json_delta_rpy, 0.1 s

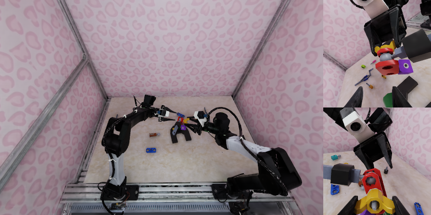R 325 -84 215, 43 89 -15, 90 -42 9, 45. L 373 -5 205, -17 -97 -15, -80 22 -56, 41. Camera -133 67 872, 66 0 -75, -1 -100 -1

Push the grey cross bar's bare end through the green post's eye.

{"right": {"grip": 0.00}, "left": {"position": {"x": 0.8, "y": 2.5, "z": 0.4}, "rotation": {"roll": 0.2, "pitch": -0.4, "yaw": 0.0}}}
